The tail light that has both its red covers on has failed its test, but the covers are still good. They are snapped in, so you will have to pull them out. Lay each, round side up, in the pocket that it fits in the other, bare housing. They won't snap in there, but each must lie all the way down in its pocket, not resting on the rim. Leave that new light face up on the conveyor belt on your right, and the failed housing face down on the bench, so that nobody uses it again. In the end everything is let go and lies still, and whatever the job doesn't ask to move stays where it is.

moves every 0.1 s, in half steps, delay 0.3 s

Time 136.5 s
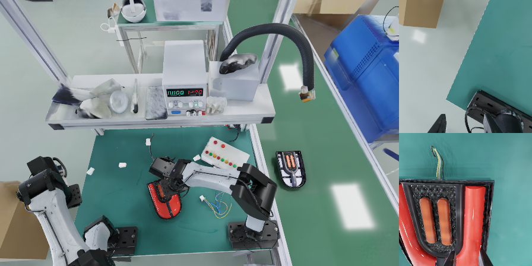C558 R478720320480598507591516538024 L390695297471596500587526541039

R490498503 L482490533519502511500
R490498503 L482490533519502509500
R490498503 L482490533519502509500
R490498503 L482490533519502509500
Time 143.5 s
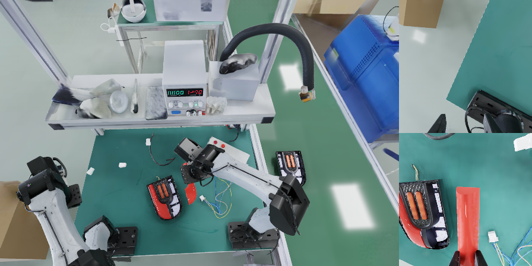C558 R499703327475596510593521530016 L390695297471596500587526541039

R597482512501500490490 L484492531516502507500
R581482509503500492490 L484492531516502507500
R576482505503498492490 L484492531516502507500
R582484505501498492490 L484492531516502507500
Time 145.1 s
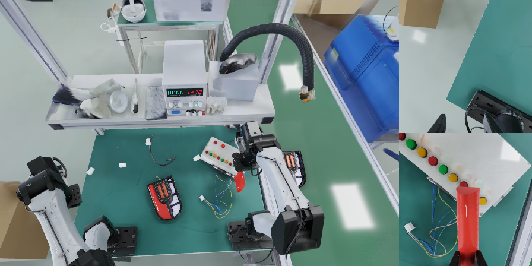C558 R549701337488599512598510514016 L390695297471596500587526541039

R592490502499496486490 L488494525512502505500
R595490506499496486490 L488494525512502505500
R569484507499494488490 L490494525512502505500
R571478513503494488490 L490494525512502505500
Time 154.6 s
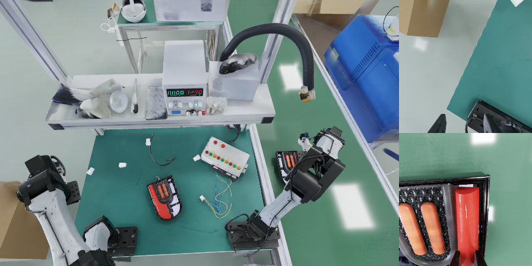C558 R622723348500600508600500496015 L388694301468594507587527542039

R497500520510498503490
R495502518508498503490
R499504512504498500490
R500504506500498498490
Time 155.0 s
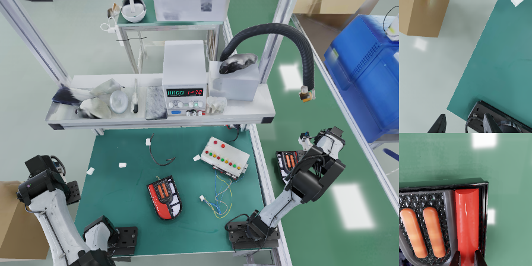C558 R622723349499599511600501496015 L388694301468594507587527542039

R500504504
R502504504
R502504504
R500504504
R500504504
R502504504
R502502504
R502504504
R500504504
R500504504
R500504504
R502502504
R502504504
R500500502500500500514
R500498500500500500508
R500496500500500500506
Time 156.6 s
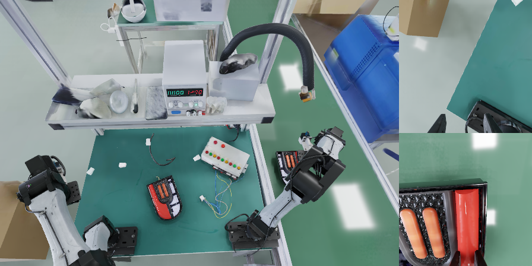C558 R622723349499599511600501495015 L388694301468594506587527542039

R500494500
R502478504506500496500
R502460506509500491500
R504430502515500485500
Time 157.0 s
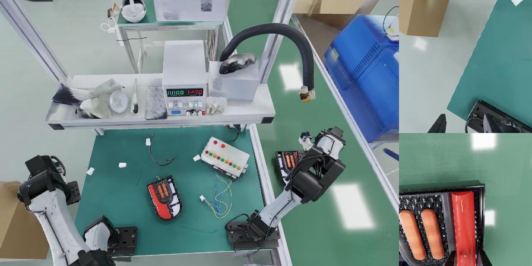C558 R622723350500599512600501495023 L388694301468594506587527542039

R506400496523500478500
R505384484526500474500
R504386474526498474500
R500426476517498483500
R499460488507496491500
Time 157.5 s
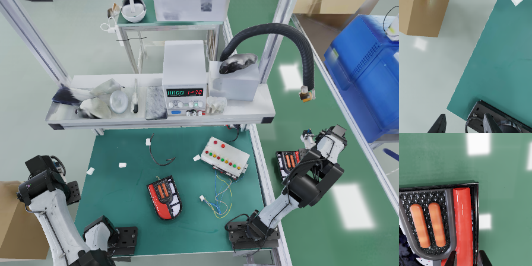C558 R622715350506598518600495495023 L388694301468594506587527542039

R496492498
R496504498498494502500
R496508498496494502500
R496508500496496502500
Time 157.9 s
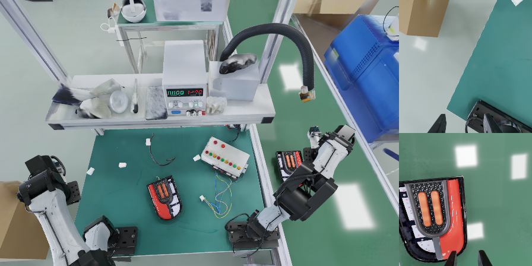C558 R623704346515595526599487492023 L388694301468594506587527542039

R496504500
hold
R498496498
R498496498
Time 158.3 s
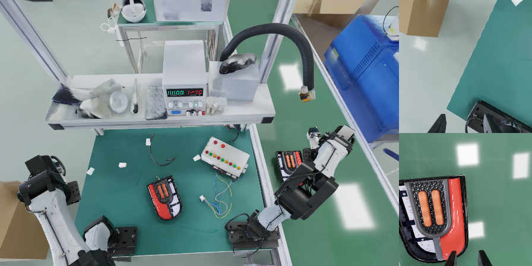C558 R623706346513596525599488493023 L388694301468594506587527542039

R498496498
R498496500
R500496500
R500496500
R500496500
R500496500
R500496500
R500496500
R470492498500496500517
R442490496498494502517
R415486494496494502509
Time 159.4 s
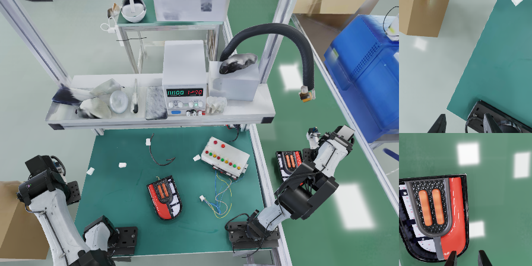C558 R623706346513596525599488493023 L388694301468594506587527542039

R429480495
R431480491498500498500
R429484485496502500500
R415488484496500502500
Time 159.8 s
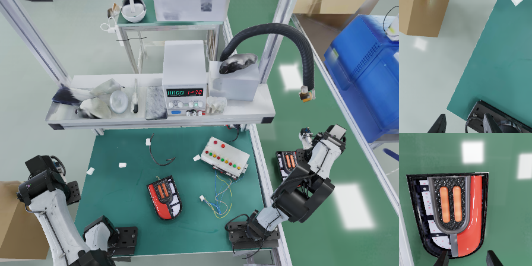C558 R614706346510597523600490499039 L388694301468594506587527542039

R431486487
R433488484498504500500
R431490483496504500500
R417490482496502500500
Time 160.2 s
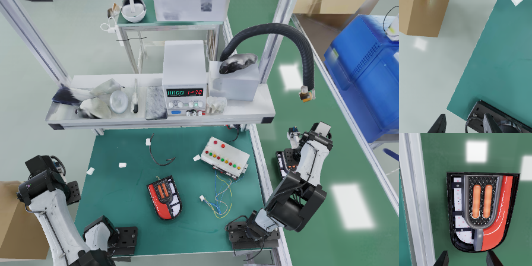C558 R602704345508597522600491503039 L388694301468594506587527542039

R435490482
R437490480498504500500
R434492478496504500500
R420492477496502502500
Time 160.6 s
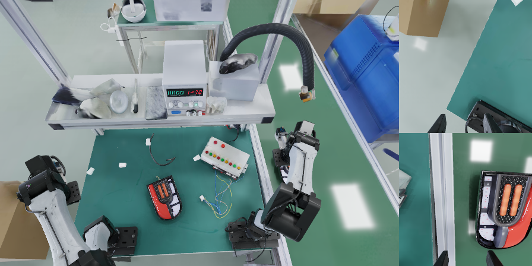C558 R589703344506598521599492507039 L388694301468594506587527542039

R439492480
R441492480498506500500
R435494480498506500500
R422494479498502500500
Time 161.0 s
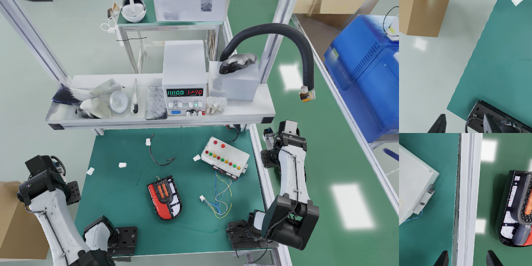C558 R577702342504598520599494512039 L388694301468594506587527542039

R420494479498504500500
R425494481498506500500
R433494484498506500500
R433494486498508500500
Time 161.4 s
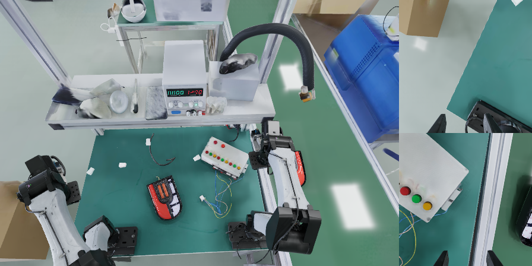C558 R564701341502598519599495516039 L388694301468594506587527542039

R429492491498508500500
R429490495498508500500
R428488497500508498500
R426486499502508498500
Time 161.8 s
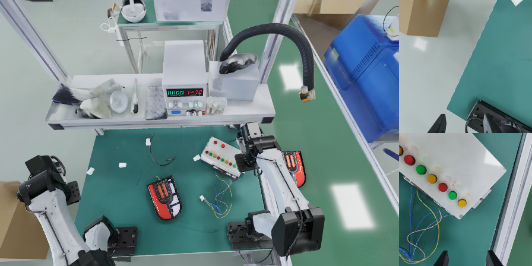C558 R551702338500599516598497520039 L388694301468594506587527542039

R422486497502506498500
R450488501502510500500
R452488499504510500500
R444488496504508498500
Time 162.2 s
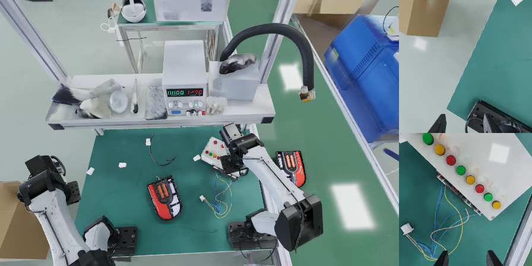C558 R537702336499599513597497524039 L388694301468594506587527542039

R421488493504504498500
R436490496
R442492496504508500500
R437492494506508500500
